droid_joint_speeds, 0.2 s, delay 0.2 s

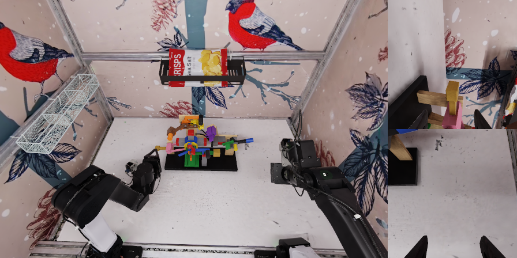R joints 7 54 58 -59 8 6, 244 -297 204, 57 -5 -82, -4 -100 3, 56. L joints -25 97 20 65 -25 -95, 382 201 108, 98 0 -18, 18 0 98, 49. Camera -120 -6 802, 70 4 -72, 3 -100 -2

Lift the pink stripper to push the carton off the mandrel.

[0.01, 0.00, 0.00, 0.00, 0.02, 0.01, 0.38, 0.01, 0.02, 0.01, 0.04, -0.01, -0.01, 0.48]
